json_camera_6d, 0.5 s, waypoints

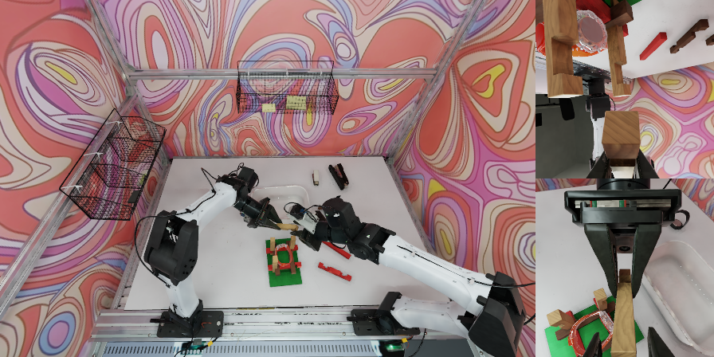R 87 156 746, -71 7 70, 42 -77 49, 34. L 35 157 788, 79 56 25, 40 -78 48, 16. Camera 885, 0 -64 -77
{"right": {"position": [0.087, 0.156, 0.746], "rotation": [-0.570, -0.640, -0.515, 0.415, -0.765, 0.492], "gripper": 0.034}, "left": {"position": [0.035, 0.157, 0.788], "rotation": [-0.462, 0.281, 0.841, 0.401, -0.780, 0.481], "gripper": 0.016}}

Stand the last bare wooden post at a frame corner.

{"right": {"position": [0.086, 0.157, 0.746], "rotation": [-0.570, -0.640, -0.516, 0.412, -0.765, 0.495], "gripper": 0.000}, "left": {"position": [0.035, 0.157, 0.788], "rotation": [-0.462, 0.281, 0.841, 0.401, -0.780, 0.480], "gripper": 0.034}}
